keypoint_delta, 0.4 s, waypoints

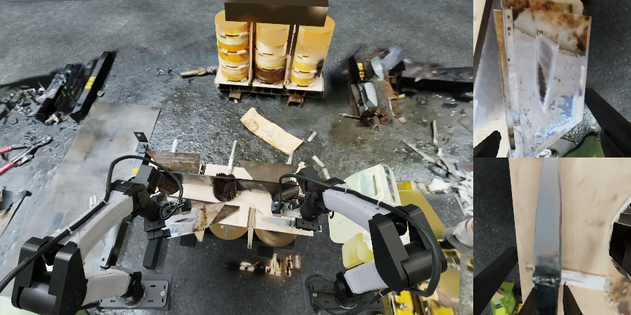R 184 869 313, -19 98 0, 14 3 99, 22. L -250 829 309, 19 98 5, 21 1 -98, 92. Camera 889, -2 83 56, 100 3 0

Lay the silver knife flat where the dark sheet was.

R501503501499500508498499494 L500500500500500500500500500
